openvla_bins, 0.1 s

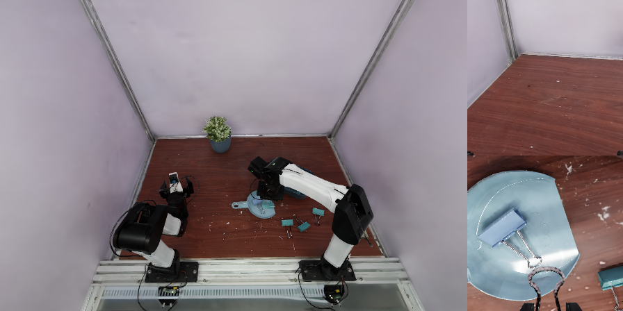R 155 183 825, 9 53 84, 97 14 -20, 18. L -273 120 886, -33 -64 69, 94 -20 27, 87. Camera 874, -1 -64 -77

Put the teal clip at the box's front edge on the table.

116 141 122 127 122 121 37 128 128 128 128 128 128 255
